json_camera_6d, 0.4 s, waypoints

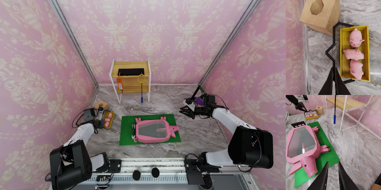R 290 115 737, -76 6 64, 43 -70 57, 25. L -345 214 780, -19 17 97, 96 24 14, 6. Camera 797, 0 -63 -77
{"right": {"position": [0.290, 0.115, 0.737], "rotation": [-0.485, -0.710, -0.510, 0.428, -0.702, 0.570], "gripper": 0.025}, "left": {"position": [-0.345, 0.214, 0.780], "rotation": [0.205, -0.956, 0.212, 0.961, 0.237, 0.141], "gripper": 0.006}}

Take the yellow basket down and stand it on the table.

{"right": {"position": [0.290, 0.117, 0.735], "rotation": [-0.482, -0.722, -0.497, 0.427, -0.688, 0.586], "gripper": 0.025}, "left": {"position": [-0.333, 0.226, 0.791], "rotation": [0.137, -0.966, 0.219, 0.984, 0.108, -0.143], "gripper": 0.000}}
